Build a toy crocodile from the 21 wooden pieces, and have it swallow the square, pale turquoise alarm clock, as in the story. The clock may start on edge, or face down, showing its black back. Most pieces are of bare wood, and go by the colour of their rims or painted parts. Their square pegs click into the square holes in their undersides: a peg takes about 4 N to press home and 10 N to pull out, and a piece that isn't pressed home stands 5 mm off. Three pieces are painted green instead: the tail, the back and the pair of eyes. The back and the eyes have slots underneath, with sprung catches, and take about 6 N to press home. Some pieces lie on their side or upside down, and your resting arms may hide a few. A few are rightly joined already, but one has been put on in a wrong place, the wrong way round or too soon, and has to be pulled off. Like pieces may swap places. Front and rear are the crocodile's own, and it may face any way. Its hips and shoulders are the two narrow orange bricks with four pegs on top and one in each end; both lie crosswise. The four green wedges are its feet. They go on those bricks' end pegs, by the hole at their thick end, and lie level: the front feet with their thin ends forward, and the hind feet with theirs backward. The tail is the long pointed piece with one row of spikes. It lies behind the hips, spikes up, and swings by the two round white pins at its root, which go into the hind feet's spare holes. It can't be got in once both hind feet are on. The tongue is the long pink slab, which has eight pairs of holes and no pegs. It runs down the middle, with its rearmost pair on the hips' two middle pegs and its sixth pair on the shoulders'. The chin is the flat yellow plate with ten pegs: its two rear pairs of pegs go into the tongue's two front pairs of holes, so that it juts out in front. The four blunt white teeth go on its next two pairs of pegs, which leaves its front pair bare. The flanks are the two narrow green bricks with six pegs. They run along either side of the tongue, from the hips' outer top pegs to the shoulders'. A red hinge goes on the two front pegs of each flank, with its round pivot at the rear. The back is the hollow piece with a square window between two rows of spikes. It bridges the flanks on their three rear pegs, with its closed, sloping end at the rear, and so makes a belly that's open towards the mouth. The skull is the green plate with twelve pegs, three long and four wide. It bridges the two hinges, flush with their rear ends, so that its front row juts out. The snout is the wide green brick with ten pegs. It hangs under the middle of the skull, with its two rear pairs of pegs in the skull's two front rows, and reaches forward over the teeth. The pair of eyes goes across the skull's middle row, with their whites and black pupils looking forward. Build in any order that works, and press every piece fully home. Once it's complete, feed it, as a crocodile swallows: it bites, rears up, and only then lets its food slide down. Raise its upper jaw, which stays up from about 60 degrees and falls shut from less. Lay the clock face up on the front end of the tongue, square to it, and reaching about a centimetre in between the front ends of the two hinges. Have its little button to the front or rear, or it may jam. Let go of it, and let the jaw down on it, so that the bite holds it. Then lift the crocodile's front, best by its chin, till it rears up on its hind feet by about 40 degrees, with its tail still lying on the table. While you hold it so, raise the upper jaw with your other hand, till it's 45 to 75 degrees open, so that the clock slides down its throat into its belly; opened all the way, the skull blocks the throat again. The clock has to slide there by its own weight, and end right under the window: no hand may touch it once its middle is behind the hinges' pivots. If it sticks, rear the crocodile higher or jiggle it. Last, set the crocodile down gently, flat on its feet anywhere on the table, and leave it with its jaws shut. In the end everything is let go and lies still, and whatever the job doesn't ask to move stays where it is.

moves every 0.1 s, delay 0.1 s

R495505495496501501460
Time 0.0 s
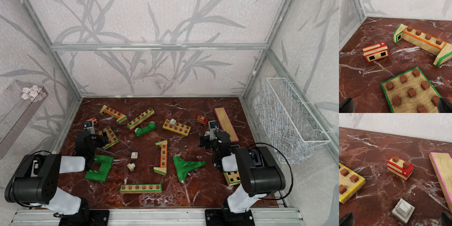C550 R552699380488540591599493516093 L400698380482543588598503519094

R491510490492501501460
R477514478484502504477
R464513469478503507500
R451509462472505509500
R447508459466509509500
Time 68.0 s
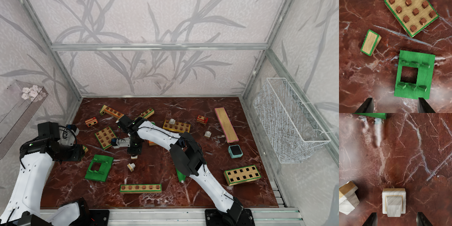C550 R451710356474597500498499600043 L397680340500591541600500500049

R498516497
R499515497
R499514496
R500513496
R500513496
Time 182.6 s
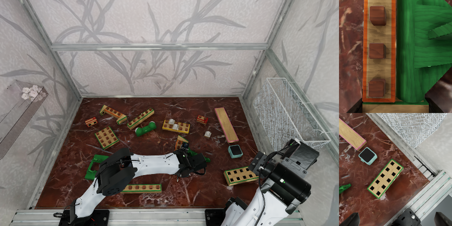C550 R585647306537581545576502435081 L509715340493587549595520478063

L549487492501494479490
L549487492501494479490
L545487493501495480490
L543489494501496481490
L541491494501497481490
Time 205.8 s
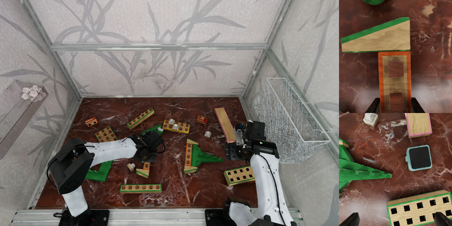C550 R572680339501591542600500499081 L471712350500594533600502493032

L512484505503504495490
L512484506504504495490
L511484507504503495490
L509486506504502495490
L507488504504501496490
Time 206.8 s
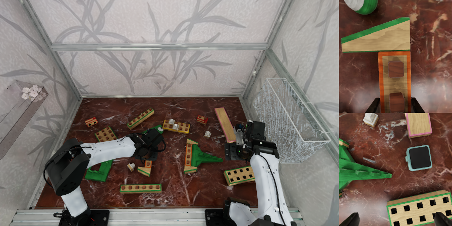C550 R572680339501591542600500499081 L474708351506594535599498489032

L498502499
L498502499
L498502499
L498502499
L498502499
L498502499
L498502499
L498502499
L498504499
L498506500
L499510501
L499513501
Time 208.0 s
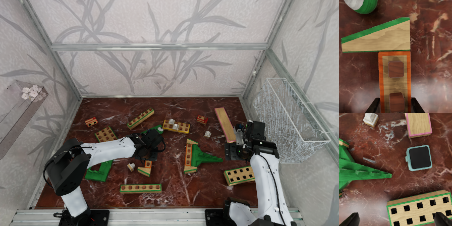C550 R572680339501591542600500499081 L474709351506593535599497489032

L499516501
L499517502499499502490
L499517502
L499518503
L498517502
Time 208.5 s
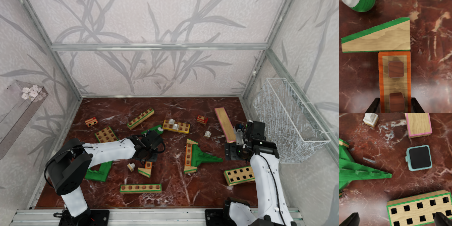C550 R572680339501591542600500499081 L474711351507593536599496489032

L497516501
L497514500
L496513500499499503490
L496513500498499503519
L496513500498499503519
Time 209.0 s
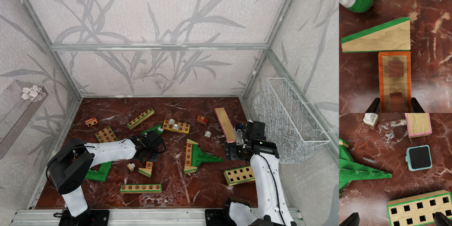C550 R572680339501591542600500499081 L474712352508593536599496489032

L496511500498499503517
L497507500
L497503500
hold
L498497498
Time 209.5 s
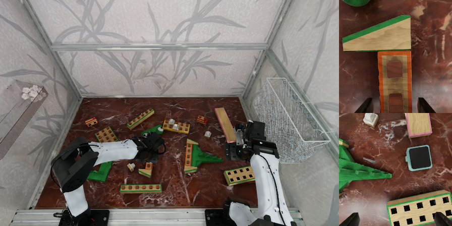C550 R572680339501591542600500499081 L473715352505594535599498490049

L497495496
L497487494
L497480491499500501500
L495470488499503499500
L496459487500507497500
L491461486500513495500
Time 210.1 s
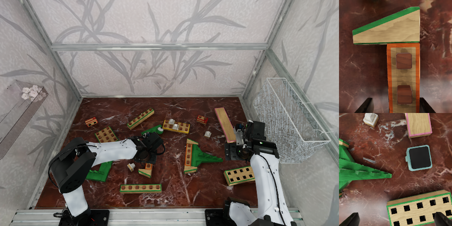C550 R572680339501591542600500499081 L471713350503594533599501490049

L485471481500520494500
L476486477499525496500
L474494476499528497500
L481493480501529495500
L486490483504530494500
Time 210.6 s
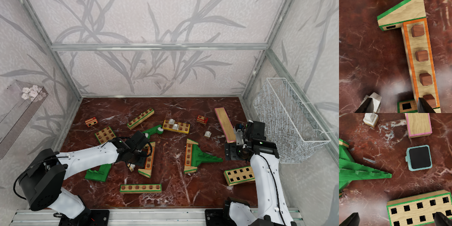C550 R572680339501591542600500499081 L462706344511594532596498473049

L487489483506531493500
L487490483507531493500
L487490485508529494500
L490491487508525495500
L494491489508522496500
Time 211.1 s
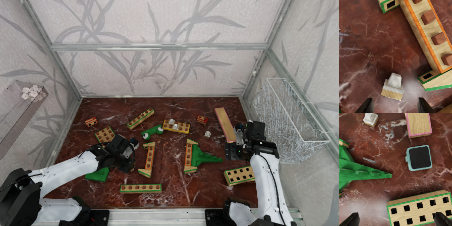C550 R572680339501591542600500499081 L450705338524592531583497445049

L498492491507518496500
L500496493506516496500
L502499494505513495500
L503501495504512495500
L504499496505511495500
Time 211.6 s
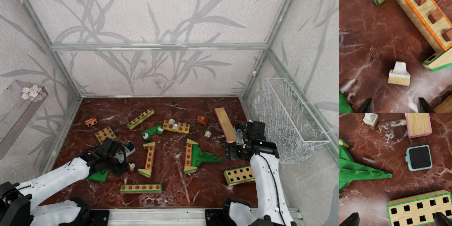C550 R572680339501591542600500499081 L446705336528591531574500433049

L505498498505511494500
L505497498506510494500
L506496499505509494500
L509494499504507494500
L510492500503506494500
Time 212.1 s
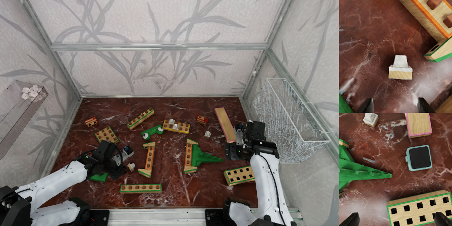C550 R572680339501591542600500499081 L443708334531590531569501428050

L510492500503505494500
L509493500503504495500
L509493500502504495500
L507494500502503496500
L505496499501502497500
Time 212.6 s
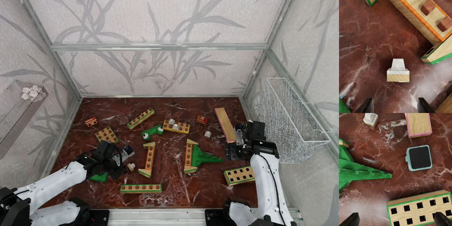C550 R572680339501591542600500499081 L445707334534588532567501426050

L503498499
hold
hold
hold
hold
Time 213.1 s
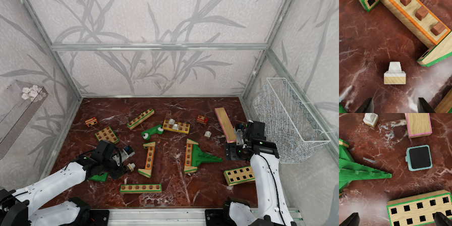C550 R572680339501591542600500499081 L446706334537587532566500425050

L501504502
L502508504
L505515507
L507521509
L506516507
L507513508
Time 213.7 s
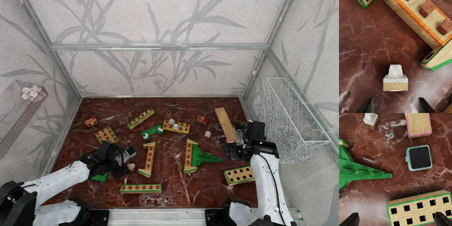C550 R572680339501591542600500499081 L447710335536588531565499424050

L507511509
L506513508
L504511505
L503508505
L503507505
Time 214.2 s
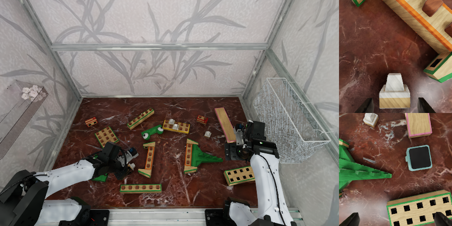C550 R572680339501591542600500499081 L449715337537587531565500424050

L502510504
L501510503
L501509503
L501507503
L501506502
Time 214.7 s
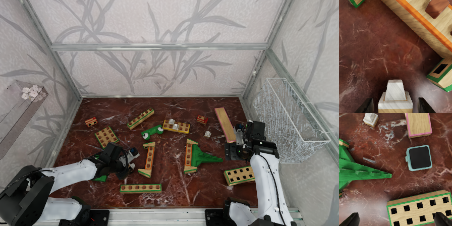C550 R572680339501591542600500499081 L450717338538587532565500424050

L500506501499498502500
L499505501499498502500
L498505501499498502500
L498504501499498502500
L498503501499498502500
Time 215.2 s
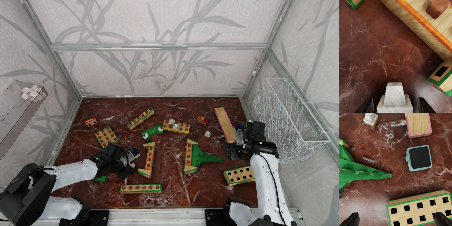C550 R572680339501591542600500499081 L450718338538587532564500424050

L499502500499498501460
L500500501499498501460
L500499501500499500469
L500499501500499500471
L500499501500500500471
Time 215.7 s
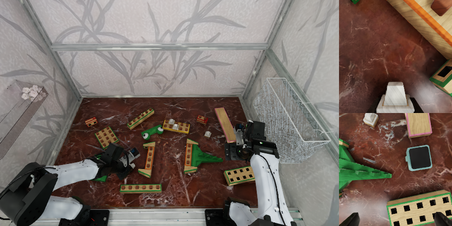C550 R572680339501591542600500499081 L450719338536588532566500425030

L500499501500500500471
R494498503500499501460 L499496499499500501490
R488496506500498502460 L498494497
R470490514501495505477 L501483500500500500490
R457484521502493508500 L504471503502501498490
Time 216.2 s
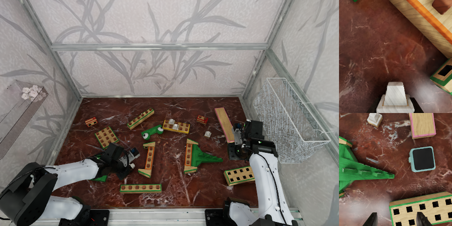C550 R569679340499591542600501502042 L449718338535588531566500425030

R441478528503489513500 L518457518509502490490
R433476531503487517500 L529451529516504484490
R427474532502485521500 L534454532518506480490
R424473533501483523500 L537455534521507478490
R423472532499481523500 L538454535523508476490
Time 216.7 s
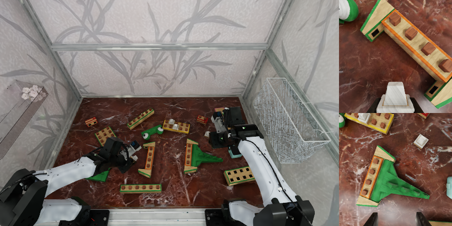C550 R548673350480589542597512520041 L454708344543581539565502424030

R422472531497480523500 L538453536524508476490
R422472530496479522500 L535455534525509476490
R423472528494479521500 L533455531525509477490
R428474525494481518500 L531455529526510477490
R433476522493483516500 L529457527526510478490
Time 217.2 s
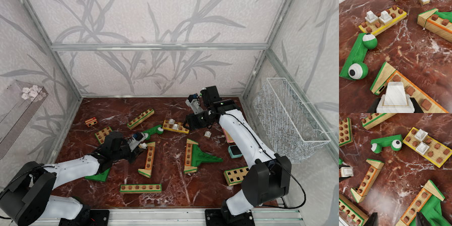C550 R517662368448580529582536545041 L468695357566554552559506419030

R446487515494488512500 L527457526526510479490
R456496510494491509500 L527455525527510480490
R471505502494495505500 L527455527526510481490
R480508500495497504500 L528454530525510482490
R489505498496499503500 L531447535527510483490
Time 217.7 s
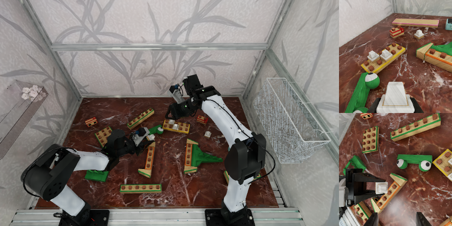C550 R498659375437575519571545554041 L478688366579529554552513416030

R493502499498500503500 L533442535528510483490
R494502499498500503500 L522451524522507487490
R495502499498499503500 L511464510515505491490
R495502498498499503500 L502478499509504495490
R496503498498499502500 L501485498506503496490
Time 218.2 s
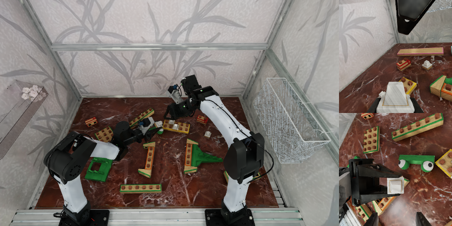C550 R497659375436575518570546554041 L488677377586506551549523416030

R496503498 L500488498505502497490
R497503498 L500489499505502497490
R498503499 L500492499504502498490
R499503500 L499495500
R500503500 L499498501
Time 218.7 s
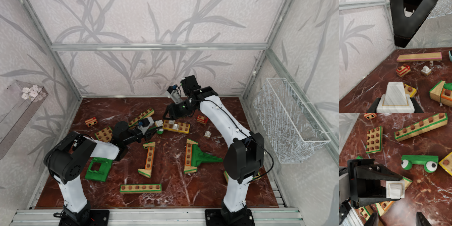C550 R496659375435574517569548554041 L488674376587501549548525416030

R501502500 L498500502
L499502502
L499502502
L500502501
hold
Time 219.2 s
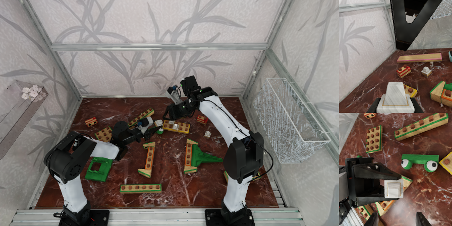C550 R496660375435574517569549554041 L488673376587500549547526416030

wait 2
R498503501
R495505501
R490511502
R486515502
R489513502
R490511504500501500500
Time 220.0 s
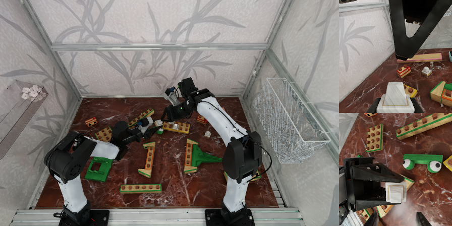C550 R493663374434574515568550554041 L488673376587500549547526416030

R492508506
R492508506
R494508504
R495507503
R495507504
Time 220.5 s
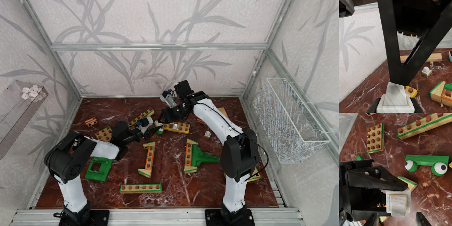C550 R490666375434573514568551553041 L488673376587500549547526416031

R494507504
R495508504
R496508504
R499505504
R500504504
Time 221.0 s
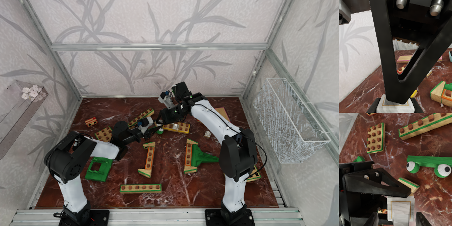C550 R487668375433573514567551553041 L488673376587500549547526416031

R501503504502501498476
R501503504501501498476
R501503503501501498487
hold
hold
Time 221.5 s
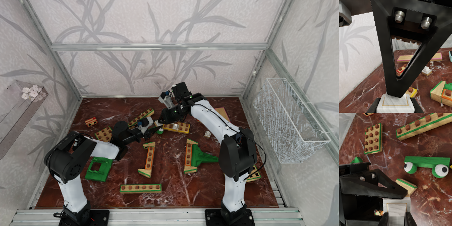C550 R488669376434574515569550553018 L488673376587501549547526416031

hold
hold
hold
hold
hold
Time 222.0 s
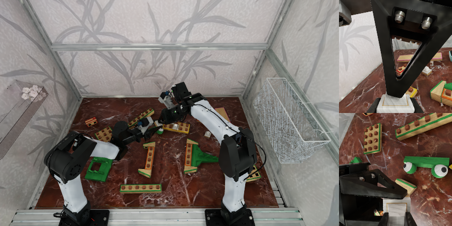C550 R488669376435574516569549553018 L488673376587501549547526416031

L500499500500499500517
L500499500500500500517
L500499500500500500516
R501498502
R503497503
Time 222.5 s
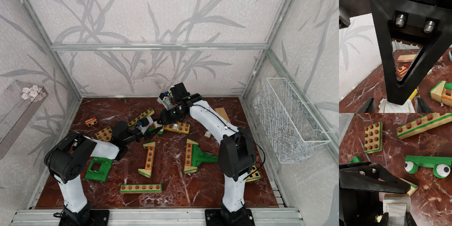C550 R487670375435575515569549553018 L488673376587501549547526416046

R503497503
R502497502
R501497501 L496499498
R501497501 L492499495
R501497501 L487499491
R501497501 L482499489
R501497501 L481496487
R501498501 L487493489
L490492489
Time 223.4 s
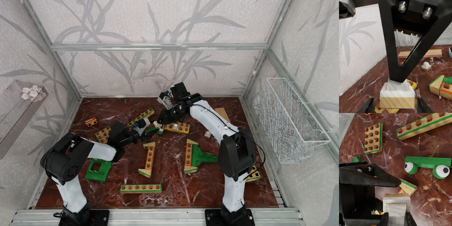C550 R487669376435574515569549554018 L484675375586503550548524416046

L491493489
L489494489
L488493489
L489492489503501499500
L490492489503501499500
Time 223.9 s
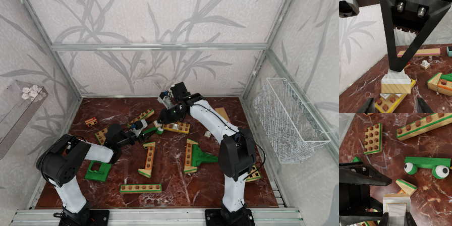C550 R487669376435574515569549554018 L481675373586503550548524416046

L492492491503501499500
L494493493
L496494494
L497495494
L497495494
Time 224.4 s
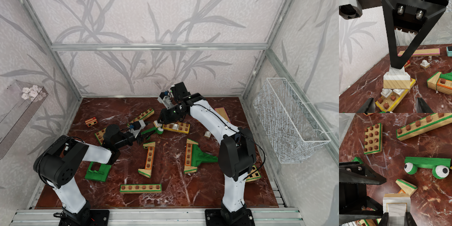C550 R487669376435574515569549554018 L479675372586503550548524416046

L497495494
L497495495
L498495497
L499497498
hold
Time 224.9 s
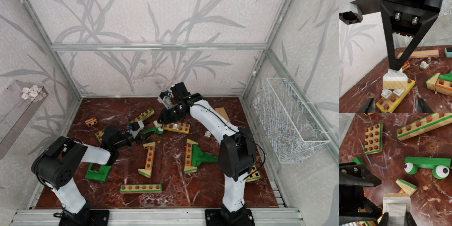C550 R487669376435574515569549554018 L478673371587501550548526416046

hold
R503505503499502498500 L497502499
R506509506498505496500 L495502497
R510518513495510491500 L485505493496498502500
R514527520493515487500 L476506489493496503500
R516534524491519483500 L465509486488490505500
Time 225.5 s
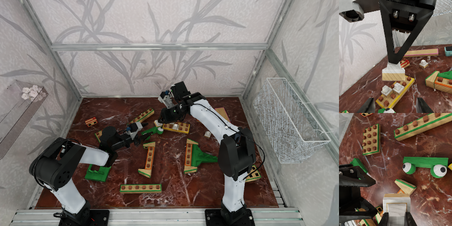C550 R488669377437576517571549550018 L475674369586502551549525416046

R519538522490522481500 L459515485483486507500
R520536520490523481500 L458521485479483509500
R520534519491523480500 L457525487476481510500
R519532518492524480500 L459529488474480510500
R519532517493524479500 L459533488473480510500
